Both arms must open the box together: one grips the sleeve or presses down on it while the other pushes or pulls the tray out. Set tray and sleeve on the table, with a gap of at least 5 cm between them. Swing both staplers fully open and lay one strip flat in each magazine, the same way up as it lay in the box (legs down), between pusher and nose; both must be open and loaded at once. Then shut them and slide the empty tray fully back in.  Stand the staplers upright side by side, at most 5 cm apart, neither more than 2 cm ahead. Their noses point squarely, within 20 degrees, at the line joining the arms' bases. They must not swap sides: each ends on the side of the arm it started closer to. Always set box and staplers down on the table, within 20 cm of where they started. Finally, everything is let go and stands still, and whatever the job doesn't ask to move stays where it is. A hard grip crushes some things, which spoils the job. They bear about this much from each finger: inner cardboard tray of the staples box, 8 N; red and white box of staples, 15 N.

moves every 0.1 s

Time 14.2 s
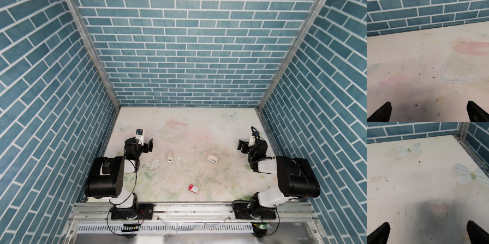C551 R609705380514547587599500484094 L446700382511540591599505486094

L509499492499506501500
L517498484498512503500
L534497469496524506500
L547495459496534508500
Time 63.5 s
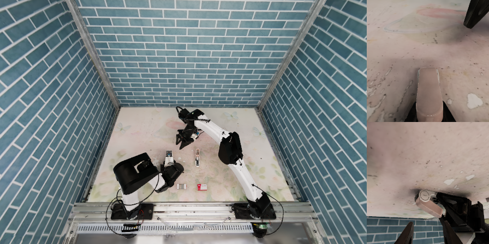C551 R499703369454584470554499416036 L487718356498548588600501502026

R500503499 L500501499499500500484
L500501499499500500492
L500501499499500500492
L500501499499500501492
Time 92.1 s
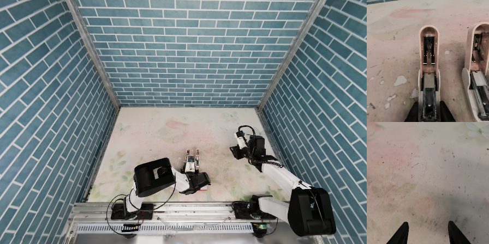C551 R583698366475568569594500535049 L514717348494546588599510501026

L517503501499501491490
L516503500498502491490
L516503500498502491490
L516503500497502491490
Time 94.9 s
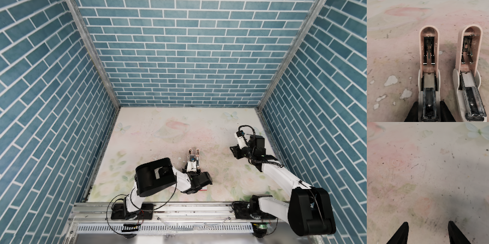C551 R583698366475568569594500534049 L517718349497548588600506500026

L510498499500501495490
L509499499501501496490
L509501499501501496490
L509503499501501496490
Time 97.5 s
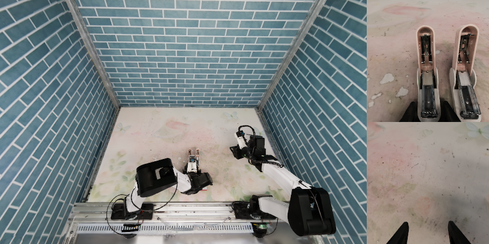C551 R583698366475568569594500534049 L518718347499548588600503500035

L502474475
L494469469487500499500
L486464467474498497500
L482465466464496496500
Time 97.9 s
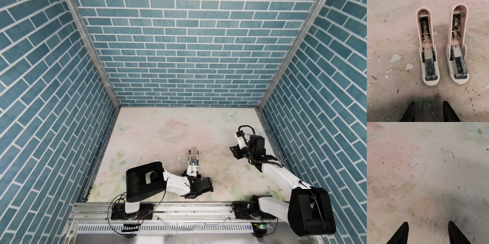C551 R583698366475568569594500534049 L517713336501565576600504495035

L477472463459495497500
L472488459455496501500
L469497454453498503500
L475499457458499501500
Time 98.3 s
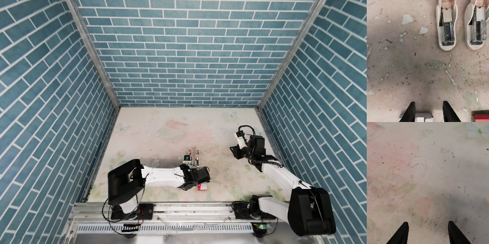C551 R583698366475568569594500534049 L509711324498592539600503497035

L481497462463499499500
L490496472473500497500
L496494481480501497500
L502491492490502496500
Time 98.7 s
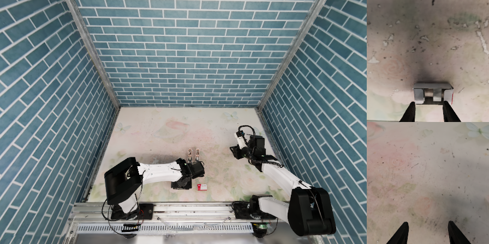C551 R583698366475568569594500534049 L503713314496600506600504498035

L504490500497501496500
L505489505502501497500
L505489508504500497500
L505489510505500497500
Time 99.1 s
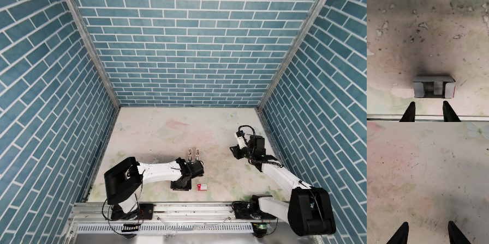C551 R583698366475568569594500534049 L503714312497600501600503497035

L505489511506500497500
L505489511506500497500
L504491510505500498500
L501495507504500500500
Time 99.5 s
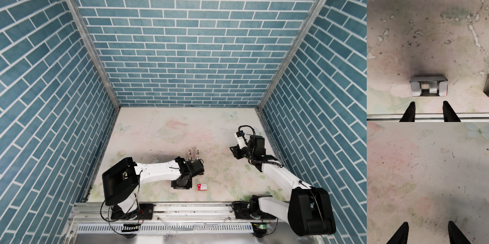C551 R583698366475568569594500534049 L504711314500600504600500497035

L499499504
L499501502
hold
hold
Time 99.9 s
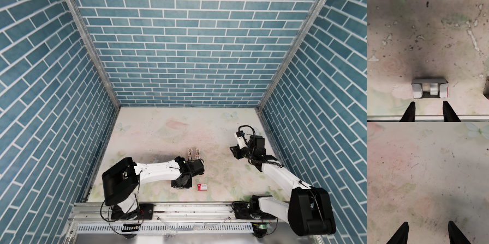C551 R583698366475568569594500534049 L504711315499600506600501497035

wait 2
L502506499500500498500
L503510499500499497500
L504512499499499497500
L501514498
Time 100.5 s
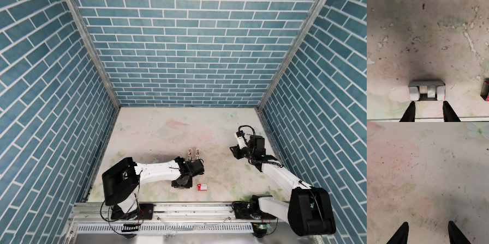C551 R583698366475568569594500534049 L505711315502600507600498497035

L501515497
L499516497
L498517496
L498517496
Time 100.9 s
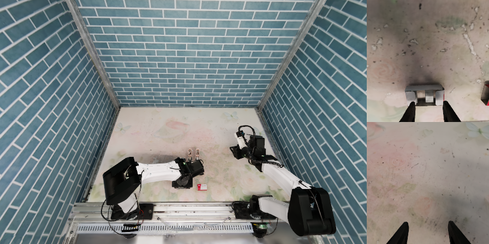C551 R583698366475568569594500534049 L506714316503600508600498497035

L498515496
L498514496
L498511496
L497510496
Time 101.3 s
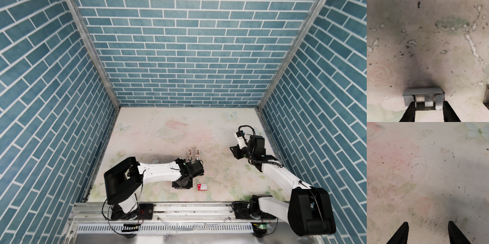C551 R583698366475568569594500534049 L506715316503600508600497497035

L497510496
L496510495
L497508496
L499504497
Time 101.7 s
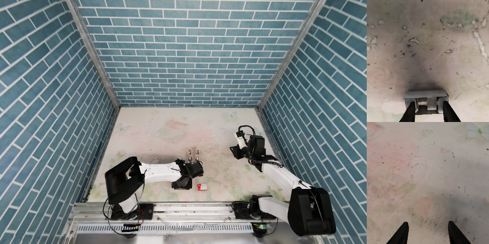C551 R583698366475568569594500534049 L505717315502600507600498497035

L500502498
L500502498
L500502498
L500502499
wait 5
L502501499500500500509
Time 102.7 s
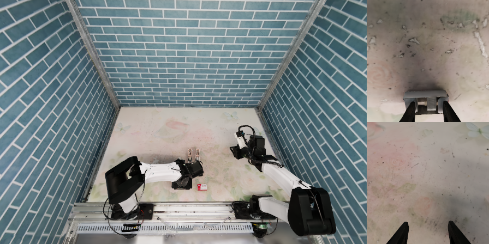C551 R583698366475568569594500534049 L505717315502600506600498498036

L504501500500500500509
L505501500500500500512
L505501499500500501507
L505501499500500501510
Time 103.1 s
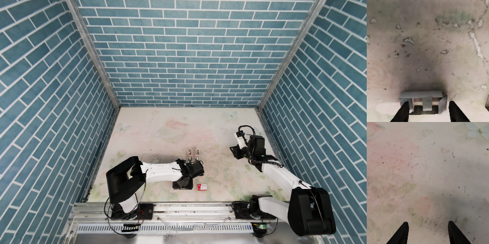C551 R583698366475568569594500534049 L507717315503600506600497499051

L505501500501500501507
L503501500
hold
L501496500
L501492499
L501488499
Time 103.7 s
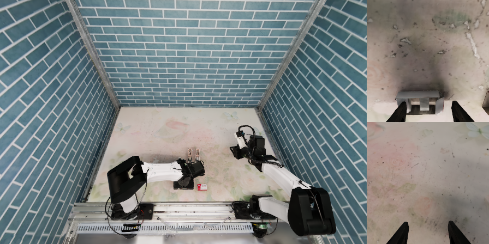C551 R583698366475568569594500534049 L507717315503600505600497499056

L501485499
L501486500
L502487501
L504488502
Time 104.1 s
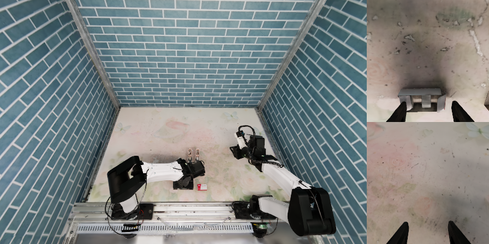C551 R583698366475568569594500534049 L507716315501600505600499499056

L504488502
L505488502
L505488502
L504490502
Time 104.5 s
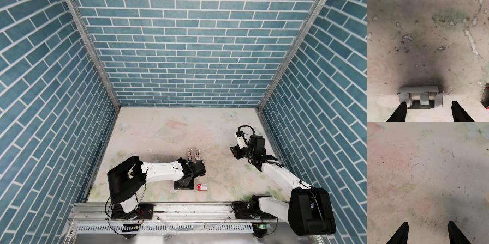C551 R583698366475568569594500534049 L508715315502600505600498499056

L502493502
L500494502
L501495502
L501496502
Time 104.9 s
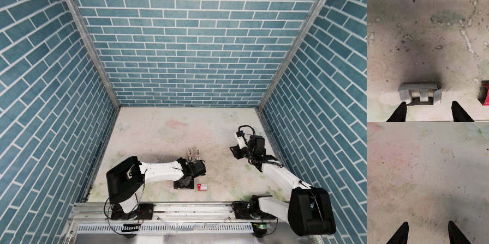C551 R583698366475568569594500534049 L508714315502600506600498499056

L501499501
hold
hold
hold
L495501500500501501492
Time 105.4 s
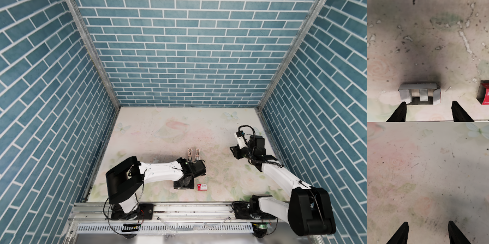C551 R583698366475568569594500534049 L508713315502600506600498498055

L490501499500501502492
L486502498500501502484
L482503497499501503484
L482505497499501504484
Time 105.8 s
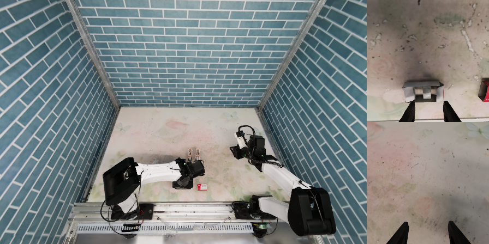C551 R583698366475568569594500534049 L506712314503600507600497498033

L486509498499501504492
L489512499499501503500
L490513499499501503500
L493513500
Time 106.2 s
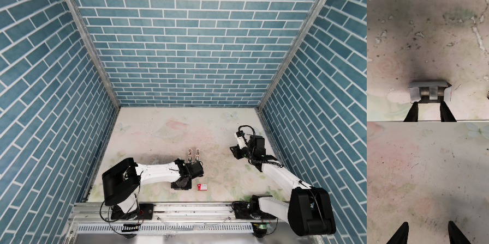C551 R583698366475568569594500534049 L504714314501600507600499498028

L495512501
L495512501
L494512500
L493511500498501503500
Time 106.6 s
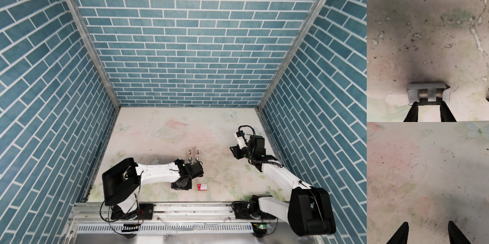C551 R583698366475568569594500534049 L505714314502600507600498498028

L493511500498501503500
L493511500498501503500
L493511499498501503500
L494509499498500503500
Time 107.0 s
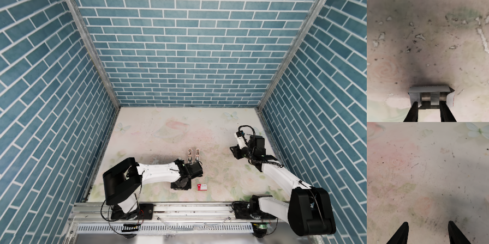C551 R583698366475568569594500534049 L504715314501600507600499498028

L496506499
L499502500
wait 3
L500501499
L500502498
L500502498
hold
L498501499
L497501499
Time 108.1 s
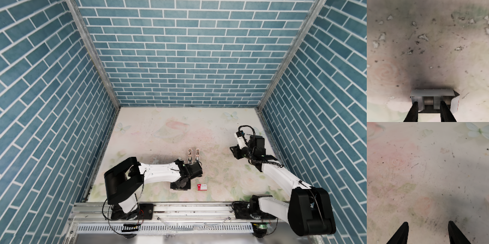C551 R583698366475568569594500534049 L503717314499600506600501498028

L497501499500500500506
L497501499500500500506
L494501499
L491501499
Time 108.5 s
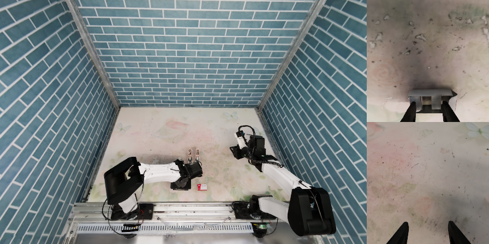C551 R583698366475568569594500534049 L504717314501600506600499498033

L491501499500500501507
L491502499500500502507
L489502499
L487503499
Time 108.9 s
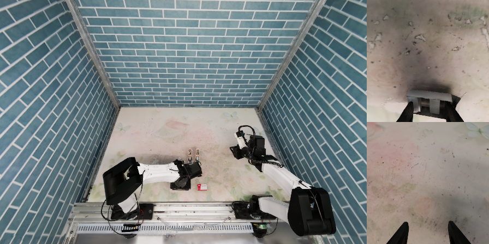C551 R583698366475568569594500534049 L504717314502600506600498497039

L488503498500500503507
L488503498500500503507
L487503498499500504500
L487503498499500504500
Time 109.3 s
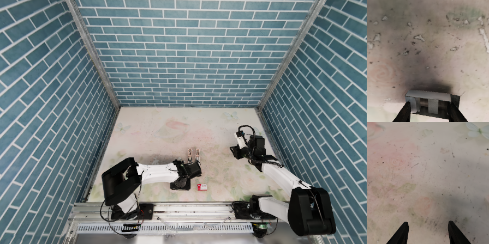C551 R583698366475568569594500534049 L504717314504600506600496497046

L487499498499500505500
L487495498500500505500
L487491498500500505500
L488487498500500505500
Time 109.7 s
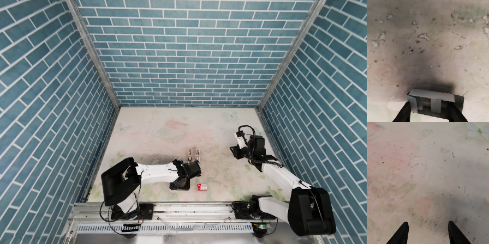C551 R583698366475568569594500534049 L502717314501600505600499497046

L491488499500500503500
L497488502
L501488504
L503488504
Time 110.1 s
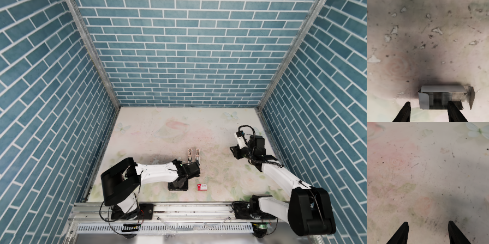C551 R583698366475568569594500534049 L500716313498600504600502498046

L503488504502500498500
L503490504
L502494503
L500498502
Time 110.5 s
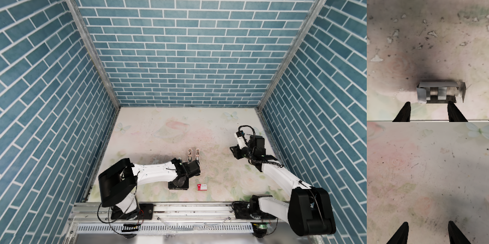C551 R583698366475568569594500534049 L500714314500600505600500498046

hold
hold
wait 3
L506500500500500500492
L511499500500500500492
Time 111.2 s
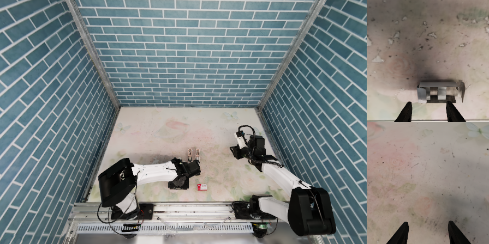C551 R583698366475568569594500534049 L501713314501600506600500498041

L515499500500501500488
L514502499500500502492
L509505496499500503495
L504509495
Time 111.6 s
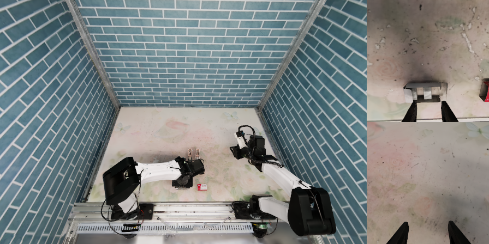C551 R583698366475568569594500534049 L506712316502600507600499496030

L500512496
L498513496
L499514496
L498516496
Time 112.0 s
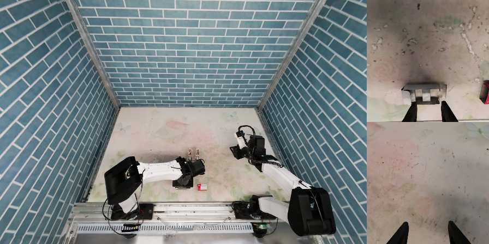C551 R583698366475568569594500534049 L506712316501600507600499497030

L497517495
L496518495
L497515495
L497513495
